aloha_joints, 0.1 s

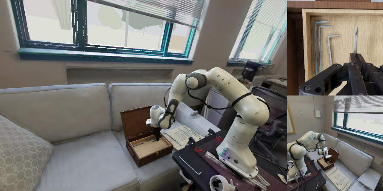R joints 21 64 -4 -106 -23 158 -47, 475 137 120, -12 -24 -96, -99 6 11, 5. Camera -196 864 991, 73 -53 -43, -52 -84 16
[0.374, 1.117, -0.067, -1.848, -0.398, 2.762, -0.815, 0.06]

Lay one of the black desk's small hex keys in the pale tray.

[0.397, 1.216, -0.081, -1.753, -0.411, 2.808, -0.808, 0.00]
